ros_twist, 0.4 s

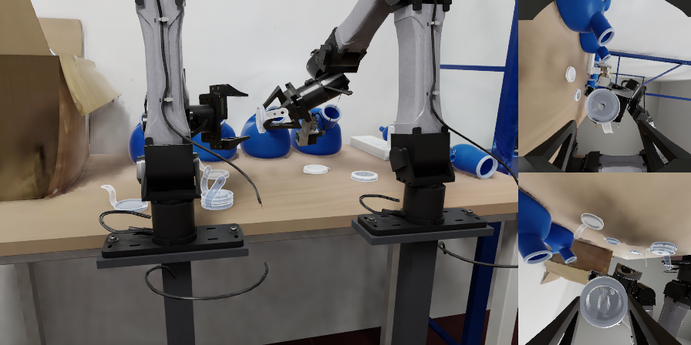R 337 -4 150, 10 89 -45, -96 -3 -29, 61. L 318 53 159, 47 -88 -5, 12 1 99, 89. Camera -577 173 276, 95 -17 -26, -17 -98 0

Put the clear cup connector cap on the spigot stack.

right_twist: {linear: {x: 0.000, y: 0.001, z: 0.002}, angular: {x: 0.00, y: -0.01, z: 0.01}}
right_gripper: {position: 0.049}
left_twist: {linear: {x: -0.001, y: 0.000, z: 0.001}, angular: {x: 0.00, y: 0.01, z: 0.00}}
left_gripper: {position: 0.090}
